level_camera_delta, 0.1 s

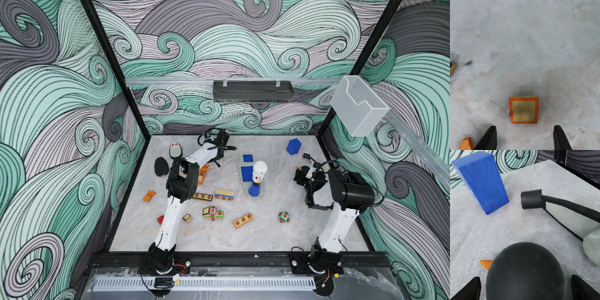R 448 846 569, 17 39 91, 95 19 -26, 80. L -75 822 667, -27 83 49, 88 1 47, 51. Camera 869, 0 75 66, 100 0 0

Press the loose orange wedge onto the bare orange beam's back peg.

R500500500500500500499 L498499503501500500501
